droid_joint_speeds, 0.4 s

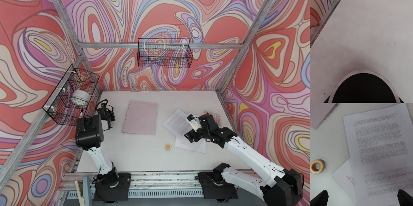R joints 28 59 43 -39 -4 -6, 240 -167 146, 48 33 -82, 56 -83 0, 88. L joints 15 110 46 27 0 0, 451 425 34, 77 21 -60, 26 -97 0, 59. Camera -115 72 873, 63 -2 -78, -2 -100 1

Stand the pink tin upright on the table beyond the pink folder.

[0.00, 0.00, 0.00, 0.00, 0.00, 0.00, 0.09, -0.25, 0.13, 0.36, -0.23, -0.07, -0.05, 0.44]
